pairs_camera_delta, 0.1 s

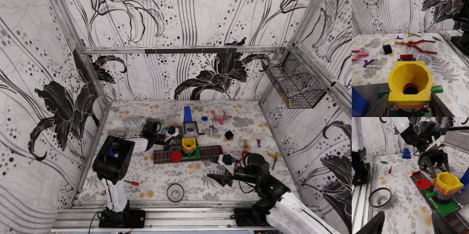R 157 222 726, -90 -6 43, 33 -73 60, 66. L 29 135 879, 97 17 18, -2 77 -64, 54. Camera 897, -1 -64 -77

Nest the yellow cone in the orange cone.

R: position x=+0 y=+0 z=+0 rotation rx=-0.1 ry=+0.0 rz=+0.0 grip=+1 | L: rotation rx=+0.0 ry=+0.0 rz=+0.1 grip=-40
